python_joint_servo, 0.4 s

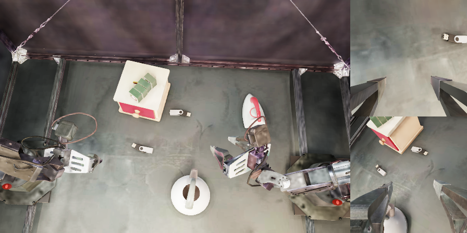R joints 13 -21 55 -77 46 134, 83 -142 169, 59 63 -51, 52 -78 -36, 63. L joints -14 -32 65 38 49 -117, 43 261 76, 36 -33 -87, -21 -94 27, 62. Camera -161 -22 1037, 34 2 -94, 5 -100 0
right.servo_j([0.224, -0.368, 0.957, -1.351, 0.807, 2.335])
right.gripper.move(0.063)
left.servo_j([-0.240, -0.553, 1.135, 0.661, 0.860, -2.041])
left.gripper.move(0.062)

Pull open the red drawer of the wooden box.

right.servo_j([0.065, -0.281, 0.854, -1.248, 0.565, 1.992])
right.gripper.move(0.036)
left.servo_j([-0.094, -0.573, 1.087, 0.346, 0.794, -1.068])
left.gripper.move(0.005)
